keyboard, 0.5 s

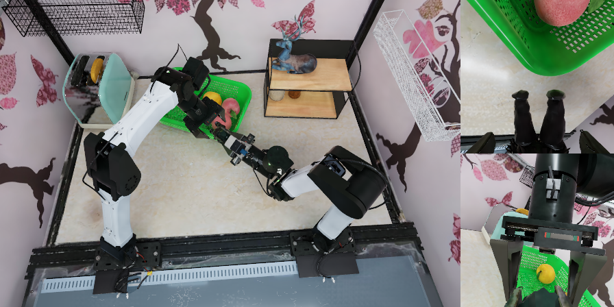R -33 669 432, -81 -17 57, 57 -46 67, 29. L -60 700 480, 42 90 3, 71 -35 61, 70. Camera 882, -1 88 48, 100 1 0

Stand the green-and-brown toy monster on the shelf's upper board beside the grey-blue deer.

R> d25 f8 s14 k3 q1 j1 x29 L> d29 r41 w24 i8 e1 l5
